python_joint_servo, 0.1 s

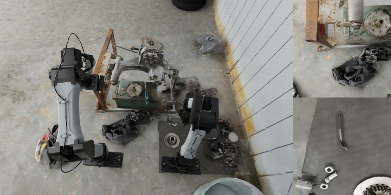R joints -8 113 51 -27 3 61, 292 -258 136, 1 -5 -100, -93 -37 1, 53. L joints 13 78 99 -83 7 12, 280 252 514, 48 -2 -88, -2 -100 1, 92. Camera -126 -18 1110, 51 2 -86, 8 -100 2
right.servo_j([-0.138, 1.980, 0.893, -0.469, 0.047, 1.056])
right.gripper.move(0.053)
left.servo_j([0.220, 1.353, 1.729, -1.457, 0.123, 0.211])
left.gripper.move(0.092)

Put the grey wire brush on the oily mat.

right.servo_j([-0.192, 2.095, 1.077, -0.538, 0.045, 1.248])
